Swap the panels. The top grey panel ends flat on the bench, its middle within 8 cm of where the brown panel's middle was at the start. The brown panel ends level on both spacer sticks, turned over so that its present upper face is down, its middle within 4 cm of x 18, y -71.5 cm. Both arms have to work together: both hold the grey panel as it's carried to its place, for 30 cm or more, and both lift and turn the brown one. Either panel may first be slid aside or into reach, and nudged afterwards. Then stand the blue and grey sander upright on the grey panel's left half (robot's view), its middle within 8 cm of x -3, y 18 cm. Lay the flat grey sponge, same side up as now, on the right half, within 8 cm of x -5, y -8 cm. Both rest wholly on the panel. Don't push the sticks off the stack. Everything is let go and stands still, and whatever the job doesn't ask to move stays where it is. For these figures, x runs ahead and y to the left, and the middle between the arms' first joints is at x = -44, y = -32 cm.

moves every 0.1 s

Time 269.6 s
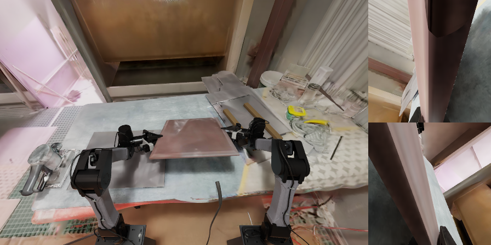C549 R547667384402502522512423562019 L466664371597507522506586449016

R493496498515498499490 L502462496511504499490
R493497498515498499490 L502462495511504499490
R493497498515498498490 L502462495511504500490
R493497498515498498490 L502463495511504500490
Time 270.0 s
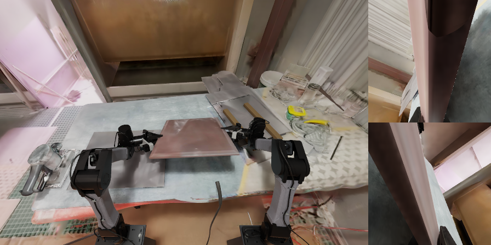C549 R547666384402502522512423562019 L466664371597507522506586448016

R493498498515498498490 L502464495511504500490
R493498498515498498490 L502465496512504499490
R493498498515498498490 L502465496512504499490
R493498498515498498490 L502465496512504499490
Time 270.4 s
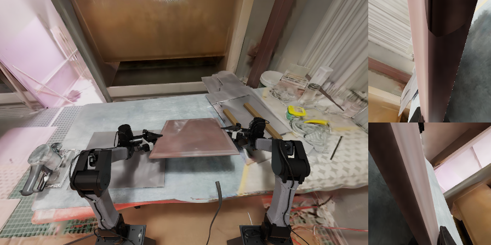C549 R547666384402502522512423562019 L466663371597507522506585448016

R493498498515498498490 L502465496512504499490
R493498499515498499490 L502465496512504499490
R493498499515498499490 L502465496512504499490
R493498499515498499490 L502466496512504500490
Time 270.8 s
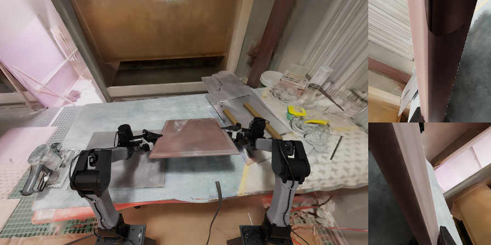C549 R547666384402502522512423562019 L466663371597507522506585448016

R493499498515498498490 L502466496512504500490
R493500498516498498490 L502467496512504500490
R493500499516498498490 L502469496513504500490
R493483498514497499490 L502458495511503500490
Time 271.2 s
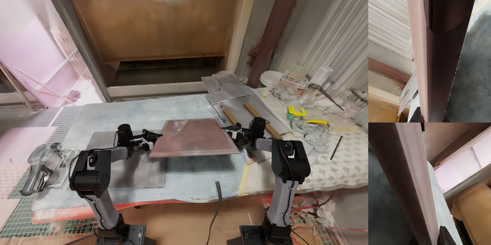C549 R547666384402502521512423563019 L466663371597507522506585447016

R492466497513497499490 L502446494508503499490
R493457498513497499490 L502436494506503499490
R494451500515498499490 L502430496506503498490
R494451502516499499490 L502430497508502498490
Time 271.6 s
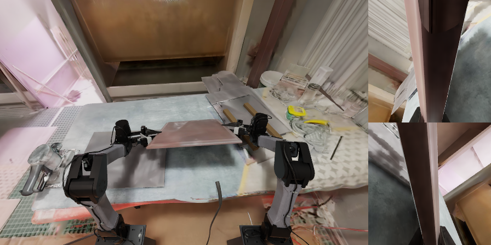C549 R547657383402502520512426566018 L465654370597507522508577437016

R495453504517501498490 L502430497511502498490
R496453505518502498490 L502428497511502498490
R497452506519502497490 L502425497512501498490
R497452507516503498490 L502421497510501497490
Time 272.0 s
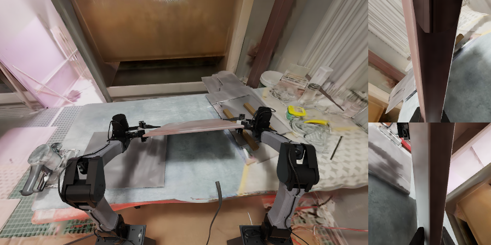C549 R547646384402502520513429570017 L465644371598506521511570429016

R497452507513503498490 L502419496508501497490
R497453506508503499490 L502419496503501496490
R497454505504503500490 L502420495499501496490
R497457504502503501490 L502423493496501496490
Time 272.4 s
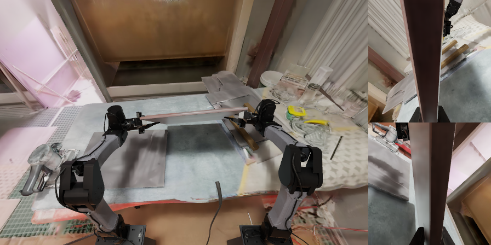C549 R547636384402502520515439578017 L466630373598505521514560421016

R497459503500502501490 L502427492494501496490
R497462503499502501490 L502432492493501496490
R497463503498502501490 L501437492493501496490
R497467503498503501490 L501444492493501495490
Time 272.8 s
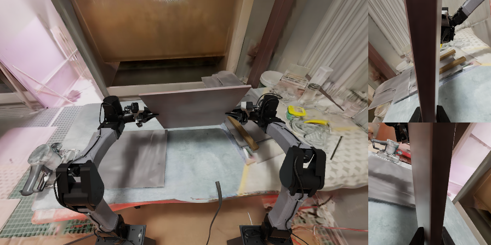C549 R547629384402502520517458589017 L466619375598504521517542411017

R497471503498503501490 L501450493492501495490
R497474504497503501490 L501456494492501495490
R497476505497503501490 L501458496492501496490
R497477505497504501490 L501462498492501496490
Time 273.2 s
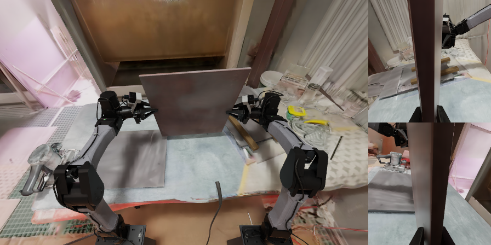C549 R547626383402502518517480596017 L466612375598504521519521404017

R497479506497504501490 L501466499492502496490
R498482507497505501490 L501473502491502495490
R498485508496506501490 L500478504490502495490
R498488509496506501490 L500484505490501495490
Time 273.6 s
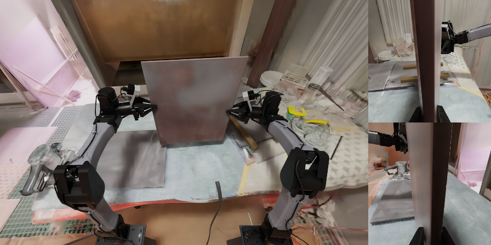C549 R546625382401501517517504599017 L465609376598503520520497402017

R498491509497506501490 L501485505491502496490
R498495508498506501490 L501486505493502496490
R498500508498506500490 L502488505494502496490
R498505507498506500490 L503491504494502496490
